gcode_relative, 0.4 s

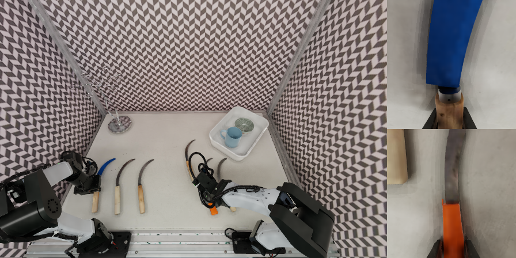R 194 -119 14, 32 10 -94, 29 -96 0, 22. L 207 428 15, 0 0 -100, 27 -96 0, 22. Camera -42 -58 798, 63 1 -78, 0 -100 -1

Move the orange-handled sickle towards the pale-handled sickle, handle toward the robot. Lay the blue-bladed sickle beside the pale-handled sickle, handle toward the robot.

T1 G91 G1 X0.0 Y0.0 Z0.0 A0.0 B0.0 C0.0 S0.0
T2 G91 G1 X-1.9 Y-0.5 Z0.0 A-0.2 B0.4 C0.2 S0.0
